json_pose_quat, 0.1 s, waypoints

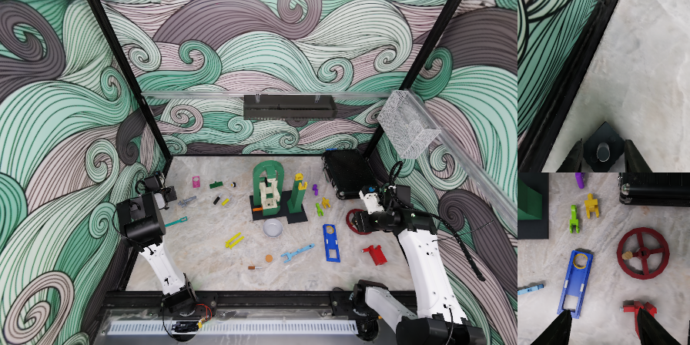R 236 -321 190, 47 6 -88, 13 -99 0, 60. L 464 500 31, 66 23 -71, 33 -94 0, 37. Camera -126 57 887, 64 0 -76, 0 -100 0
{"right": {"position": [0.236, -0.321, 0.190], "rotation": [0.015, -0.967, -0.065, -0.246], "gripper": 0.060}, "left": {"position": [0.464, 0.500, 0.031], "rotation": [0.063, -0.913, -0.153, -0.373], "gripper": 0.037}}

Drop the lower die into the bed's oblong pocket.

{"right": {"position": [0.235, -0.321, 0.190], "rotation": [0.015, -0.967, -0.065, -0.245]}, "left": {"position": [0.463, 0.500, 0.031], "gripper": 0.000}}
